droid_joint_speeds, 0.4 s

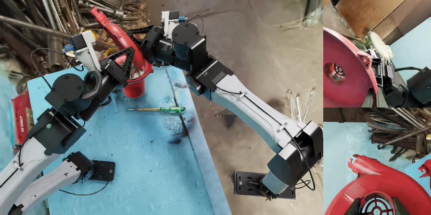R joints 46 109 94 4 -18 85, 369 140 328, 42 89 -18, -6 -17 -98, 41. L joints -35 55 56 -7 -5 -51, 301 134 382, 87 -49 -12, -23 -60 76, 5. Camera 46 12 881, 24 6 -97, 8 -100 -4

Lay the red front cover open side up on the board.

[0.00, 0.00, 0.00, 0.00, 0.00, 0.00, 0.39, 0.01, -0.02, -0.02, 0.01, 0.00, 0.01, 1.00]
